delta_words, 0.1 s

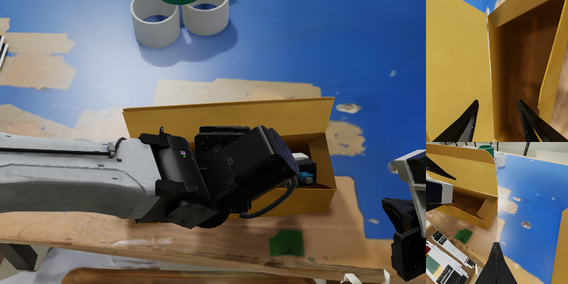R 221 630 290, -36 54 76, 91 1 42, 0. L 20 650 378, 18 69 71, 3 71 -70, 65. Camera 742, -1 85 53, 100 1 0

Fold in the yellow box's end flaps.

R right 0 tipaway 0 L down 5 near 8 tipnear 8 tipright 2 close 15
